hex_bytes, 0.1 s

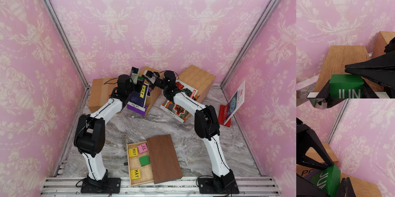R -29 612 685, -85 1 53, 46 -49 74, 0. L -51 620 665, 45 23 87, 89 1 -46, 46. Camera 885, 0 77 63, 100 0 0

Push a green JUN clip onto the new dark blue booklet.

82C8267FE7F480C7F2FFF800800800800800800FFF
